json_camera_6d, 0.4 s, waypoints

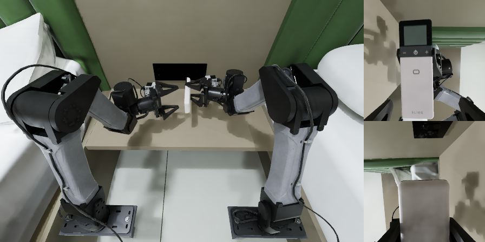R 29 -129 667, -92 -22 32, 10 68 73, 56. L -26 -88 611, 94 -26 23, 0 -66 -75, 92. Camera 570, -1 -65 -76
{"right": {"position": [0.029, -0.129, 0.667], "rotation": [0.380, -0.704, 0.600, 0.095, 0.675, 0.731], "gripper": 0.056}, "left": {"position": [-0.026, -0.088, 0.611], "rotation": [-0.348, -0.703, 0.620, -0.001, -0.661, -0.750], "gripper": 0.092}}

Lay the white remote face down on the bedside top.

{"right": {"position": [0.097, -0.126, 0.662], "rotation": [0.466, -0.773, 0.431, 0.408, 0.620, 0.671], "gripper": 0.041}, "left": {"position": [-0.062, -0.070, 0.602], "rotation": [-0.339, -0.705, 0.624, -0.002, -0.662, -0.749], "gripper": 0.092}}
